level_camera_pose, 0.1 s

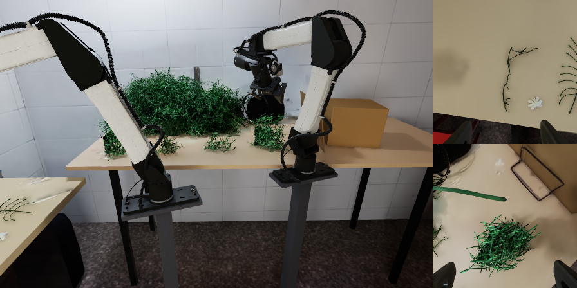R 214 206 975, 41 79 46, 75 0 -66, 93. L -600 269 417, -42 91 -5, -16 -2 99, 65. Camera 471, 0 38 93, 100 1 0
R553551494541579546575500434093 L350567354458591495484498599065

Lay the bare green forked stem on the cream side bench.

R553551494541579546575500434094 L350568354459591495484498599066
